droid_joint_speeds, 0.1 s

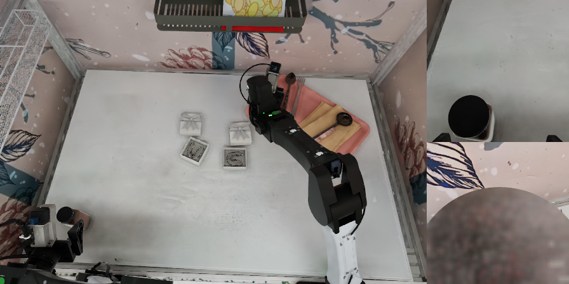R joints 24 132 103 -3 35 21, 607 -140 132, 87 -24 -44, -27 -96 -2, 44. L joints 85 42 36 -73 54 79, 145 398 154, 81 3 -59, 3 -100 -2, 71. Camera 34 15 882, 44 2 -90, 3 -100 -1

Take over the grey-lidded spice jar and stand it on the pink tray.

[-0.02, 0.31, 0.07, 0.19, 0.11, 0.11, 0.59, 0.55, 0.28, -0.16, 0.28, -0.01, 0.19, 0.21]
